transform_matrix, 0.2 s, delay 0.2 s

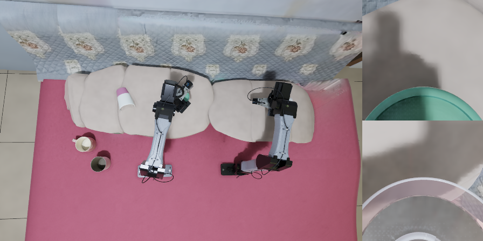R 359 -393 251, 24 -52 -82, 94 -8 32, 82. L 382 114 265, 42 -44 -80, -71 -71 2, 80. Camera 117 200 1220, 15 -9 -98, -1 -100 9
right matrix: 0.229 0.945 0.235 0.359 0.849 -0.075 -0.522 -0.393 -0.476 0.319 -0.820 0.251; gripper: 0.082
left matrix: 0.573 -0.705 0.417 0.382 -0.552 -0.708 -0.440 0.114 0.605 0.022 -0.796 0.265; gripper: 0.080

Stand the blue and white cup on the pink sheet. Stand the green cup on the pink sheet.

right matrix: 0.197 0.945 0.261 0.329 0.926 -0.092 -0.366 -0.350 -0.322 0.313 -0.893 0.253; gripper: 0.060
left matrix: 0.618 -0.662 0.424 0.370 -0.401 -0.729 -0.555 0.096 0.676 0.173 -0.716 0.272; gripper: 0.060
